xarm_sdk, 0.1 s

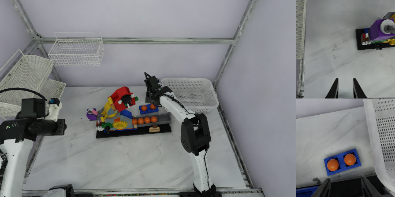R 512 -93 141, 58 4 -81, -8 -99 -10, 49. L 249 324 267, 52 -1 -85, 0 -100 1, 21. Camera -120 -41 891, 65 -2 -76, -2 -100 1
right.set_servo_cartesian([511.8, -93.0, 141.4, -172.9, -34.9, -8.5])
right.set_gripper_position(445)
left.set_servo_cartesian([249.0, 323.8, 267.3, 179.6, -31.3, 0.1])
left.set_gripper_position(194)

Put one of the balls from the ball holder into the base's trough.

right.set_servo_cartesian([513.1, -92.4, 104.0, -180.3, -30.2, -9.9])
right.set_gripper_position(452)
left.set_servo_cartesian([249.0, 323.8, 267.2, 179.6, -31.3, 0.1])
left.set_gripper_position(190)
